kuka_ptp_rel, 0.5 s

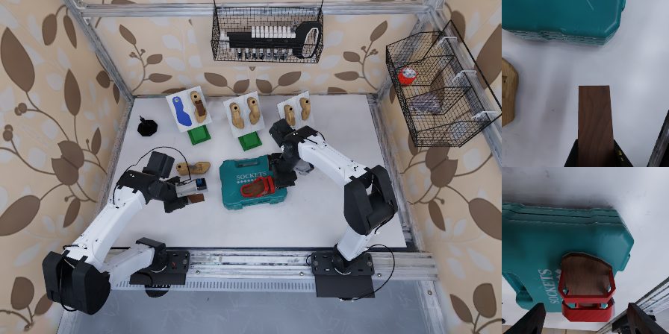R joints 32 101 78 -61 -16 109, 267 -85 120, -6 30 -95, -97 -24 -1, 74. L joints -16 61 45 -60 15 57, 186 209 128, 16 -31 -94, -96 -27 -7, 25. Camera -122 -27 947, 47 3 -88, 1 -100 -2

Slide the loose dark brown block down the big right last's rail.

R: GRIP(74.4)
L: PTP_REL {A1 8.89, A2 13.35, A3 11.69, A4 -3.44, A5 -2.39, A6 10.86}
L: GRIP(0.0)
